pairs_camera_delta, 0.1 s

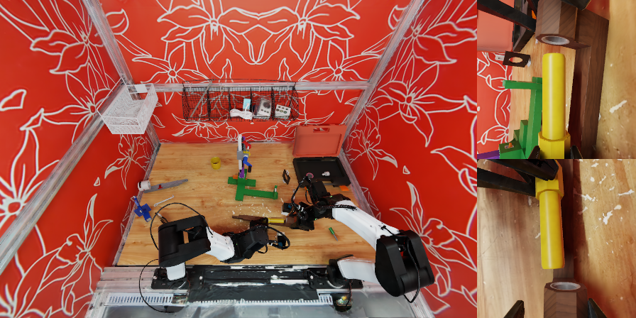R 234 272 842, -52 50 69, 14 -75 65, 48. L 118 276 847, 50 -30 81, 2 94 34, 24. Camera 881, -1 -65 -76

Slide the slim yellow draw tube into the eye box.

R: position x=-2 y=+1 z=+13 rotation rx=+0.4 ry=+1.7 rz=+0.4 grip=+1 | L: position x=+0 y=+0 z=+0 rotation rx=+0.0 ry=+0.0 rz=+0.1 grip=-24
